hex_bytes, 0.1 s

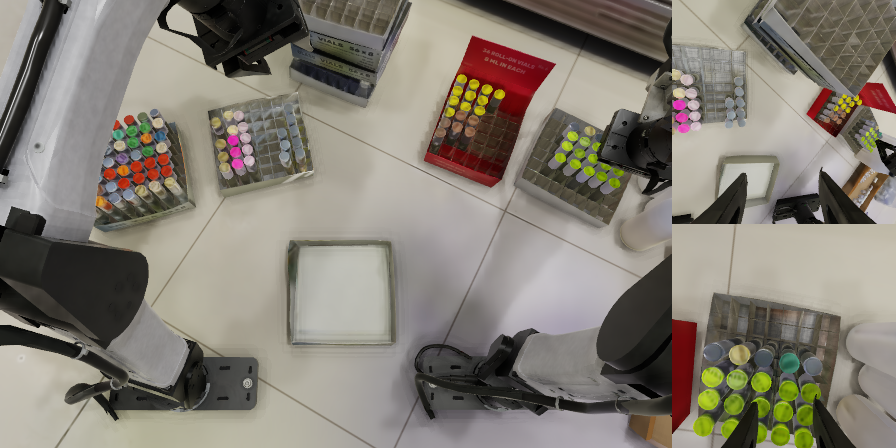R 394 605 303, 14 93 35, 93 0 -36, 36. L -60 438 343, 36 91 21, 88 -41 24, 50. Camera 710, -1 95 31, 100 1 0

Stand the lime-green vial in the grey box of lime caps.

84B7AB73881A8147CC9CF800800800800800800758
